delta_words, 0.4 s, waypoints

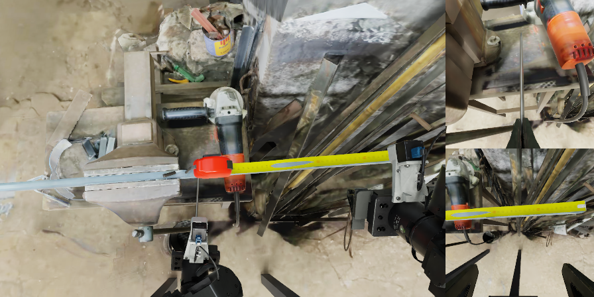R 285 595 65, -4 88 47, 100 2 4, 92. L -43 822 8, -3 57 82, 99 10 -4, 4. Camera 896, 2 97 24, 100 -2 0

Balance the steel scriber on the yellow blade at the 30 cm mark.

R right 0 L right 50 up 89 near 66 tipnear 1 cw 26 tipright 5 close 4
